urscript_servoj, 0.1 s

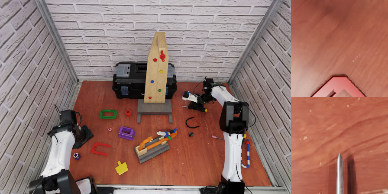R joints -1 141 117 -59 -29 -76, 507 -236 16, 12 49 -86, 97 -24 0, 5. L joints 19 68 46 -51 8 -24, 242 361 98, 33 -4 -94, 61 -75 25, 46. Camera -116 65 887, 63 -1 -78, 1 -100 1
servoj([-0.0221, 2.4578, 2.0453, -1.0284, -0.5105, -1.3337]) # right
rq_move(241) # right
servoj([0.3339, 1.1824, 0.8104, -0.8863, 0.1457, -0.4114]) # left
rq_move(128) # left

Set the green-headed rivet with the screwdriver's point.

servoj([-0.0202, 2.4586, 2.0529, -1.0274, -0.5048, -1.3318]) # right
rq_move(255) # right
servoj([0.4365, 1.2436, 0.8581, -1.0252, 0.0873, -0.5255]) # left
rq_move(125) # left
